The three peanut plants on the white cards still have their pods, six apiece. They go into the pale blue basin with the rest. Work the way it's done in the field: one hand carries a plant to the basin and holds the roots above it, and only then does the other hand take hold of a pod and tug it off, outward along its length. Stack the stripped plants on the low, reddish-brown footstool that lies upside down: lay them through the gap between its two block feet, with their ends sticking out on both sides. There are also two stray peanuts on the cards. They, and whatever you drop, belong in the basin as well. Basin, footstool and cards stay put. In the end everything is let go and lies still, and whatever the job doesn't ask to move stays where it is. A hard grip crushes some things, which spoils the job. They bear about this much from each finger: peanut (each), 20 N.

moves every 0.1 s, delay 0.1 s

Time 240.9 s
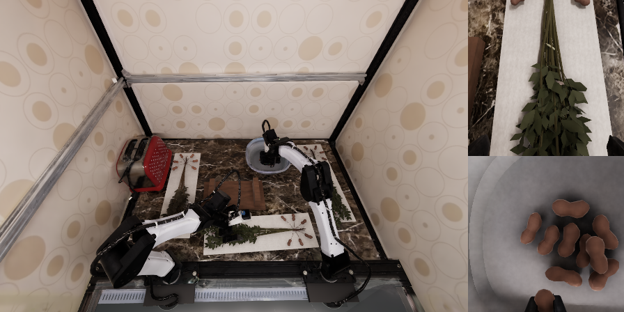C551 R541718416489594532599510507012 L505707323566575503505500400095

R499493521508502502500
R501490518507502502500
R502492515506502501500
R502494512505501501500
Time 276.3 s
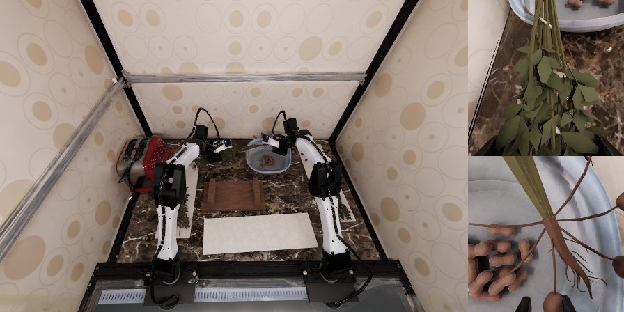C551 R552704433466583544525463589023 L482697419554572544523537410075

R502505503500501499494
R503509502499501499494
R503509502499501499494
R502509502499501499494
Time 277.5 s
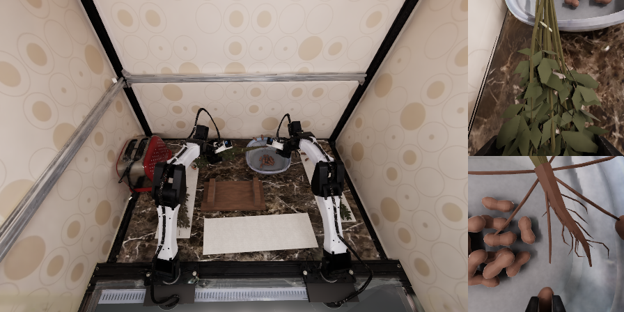C551 R560711432467585541527467591011 L482697418554573543523537410075

R500478501506498500500 L499499502
R494473501506498501500
R493474500506498501500
R493474500505498501500
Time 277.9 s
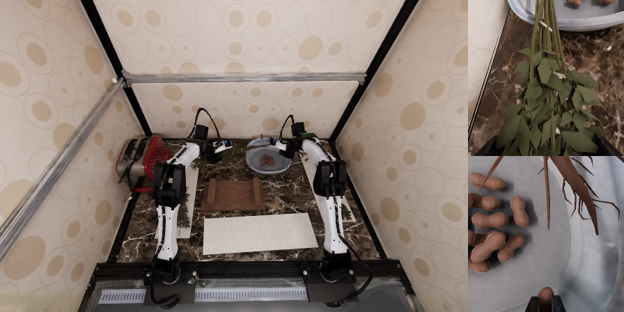C551 R564712433468585541527467590011 L481697419554572544523537410075

R493474499505498501500
R493476500505498501500
R494484500503499501500
R496494500
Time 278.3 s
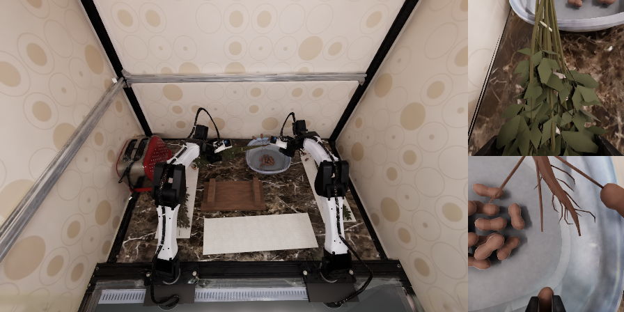C551 R563706433468583545526463589011 L481697419554572544524537410075

R498505499
R500507499
R500507499
R500507499
R500507499
R500507499
R500507499
R501507499
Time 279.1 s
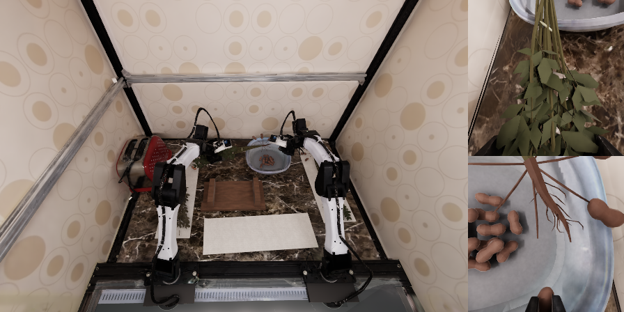C551 R562704433467582546526461589011 L481697419554572544524537410075

R501507499
R501506499
R501506499
R501506499
R501505499
R501503500
hold
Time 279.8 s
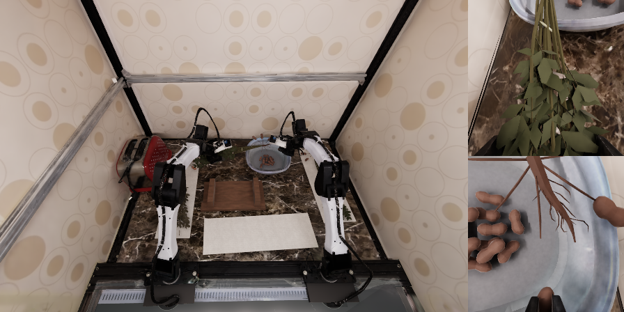C551 R562705433467583545526462589011 L481697419554572544524537410075

hold
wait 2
R500498501
R495511503498504500500
R490524505496508500500
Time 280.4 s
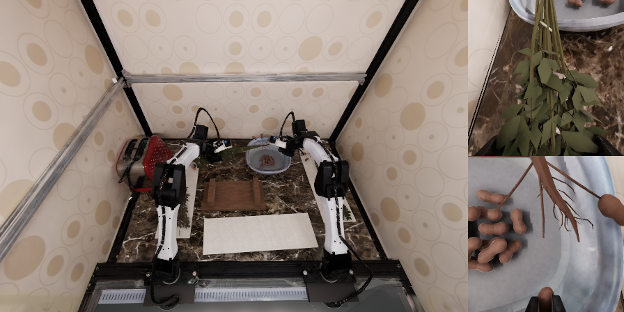C551 R562706433467583544526463589011 L481697419554572544524537410075

R486533506495510500500
R484533507496511499500
R489517508499508499500
R495501510502506499500
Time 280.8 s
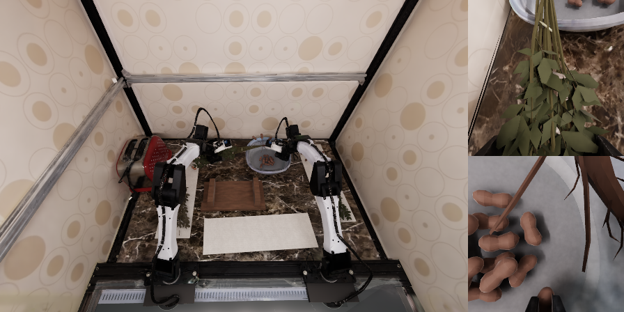C551 R558718432469587539532471590011 L481697419554572544524537410075

R501490511504505499500
R502487511505504499500
R502491508504503499500
R502492507504502499500
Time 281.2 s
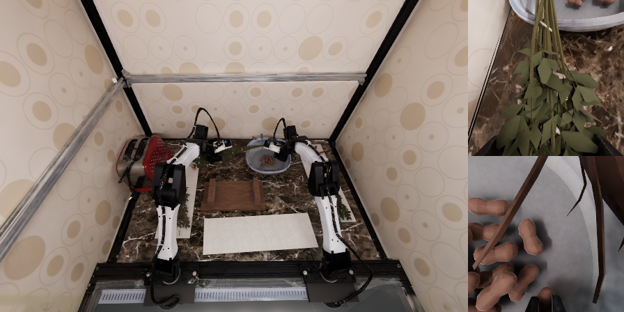C551 R557719433470587539535472589011 L481697419554572544524537410075

R501492506503501499500
R500493504
R500493503
R499496501
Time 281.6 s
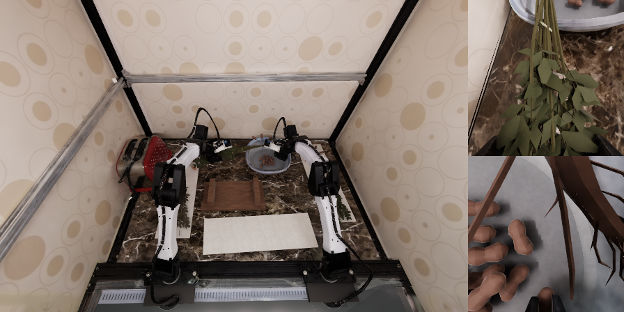C551 R558718434472586542536469588011 L481697419554572544524537410075

R499498500
R499498500
R499498499
hold
hold
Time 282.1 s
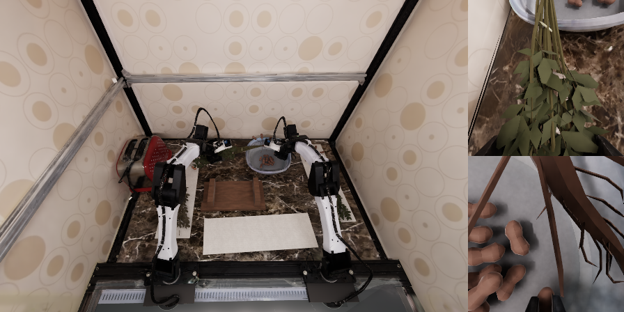C551 R558717435472586542536468588011 L481697419554572544524537410075

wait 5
R502492495500503501523
R504484491499506503523
R507477488496520509513
R508466491495533515500
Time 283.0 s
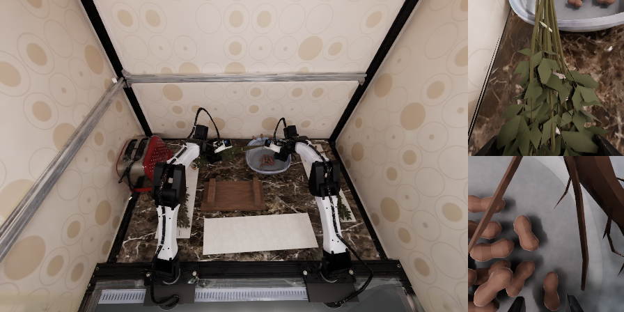C551 R558718432472587540539472588033 L481697419554572544524537410075

R510461493494543519500
R511462495493548521500
R512467494491551522500 L502500493500501501490
R512471492490552523500 L505499486500503502490
